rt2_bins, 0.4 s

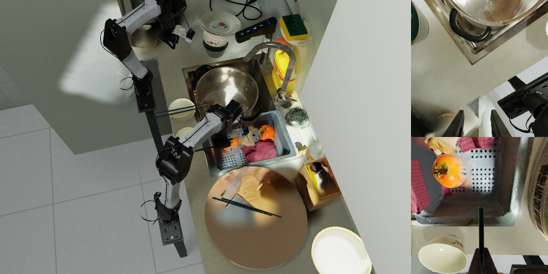R 264 -100 124, 0 3 -100, 0 -100 -3, 5. L 184 400 196, 13 -10 -99, -58 -81 1, 32. Camera 80 -708 1440, 9 44 -89, 97 -23 -1

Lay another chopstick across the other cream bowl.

0 86 178 114 131 127 136 251 128 128 128 128 128 128 164
